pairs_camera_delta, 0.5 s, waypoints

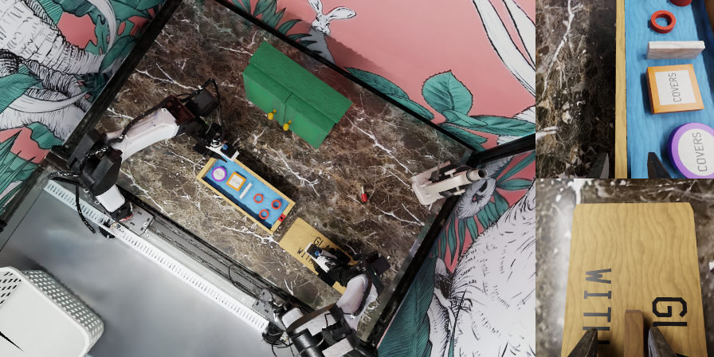R 155 241 1184, -50 -24 83, 60 -79 13, 35. L -125 -72 1165, 54 51 66, -60 79 -12, 29. Camera 1229, 0 -12 -99

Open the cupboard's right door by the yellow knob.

R: position x=-2 y=-26 z=-43 rotation rx=+4.0 ry=+0.4 rz=+5.6 grip=+1 | L: position x=-3 y=-23 z=-47 rotation rx=+0.3 ry=+2.9 rz=-7.2 grip=+1
